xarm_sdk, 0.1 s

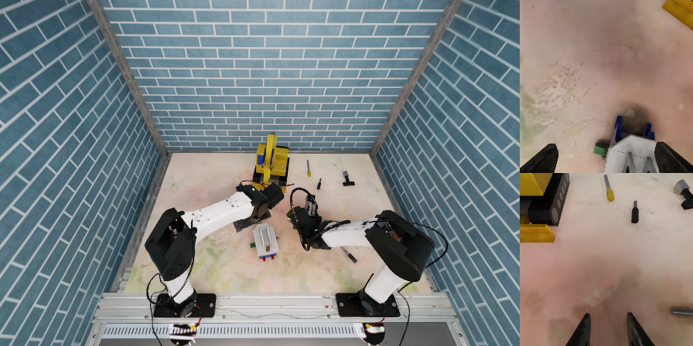R 326 -141 58, 79 -16 -59, -18 -98 3, 34. L 274 99 123, 35 18 -92, 45 -89 0, 88. Camera -130 62 874, 64 -1 -77, 0 -100 1
right.set_servo_cartesian([326.4, -141.0, 57.9, 176.9, -53.6, -7.9])
right.set_gripper_position(313)
left.set_servo_cartesian([273.6, 99.1, 123.0, -179.8, -23.1, 26.8])
left.set_gripper_position(811)

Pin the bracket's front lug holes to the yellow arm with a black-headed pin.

right.set_servo_cartesian([366.0, -151.1, 75.4, 181.1, -58.2, -13.5])
right.set_gripper_position(318)
left.set_servo_cartesian([263.3, 94.9, 138.8, -180.8, -29.3, 26.9])
left.set_gripper_position(850)
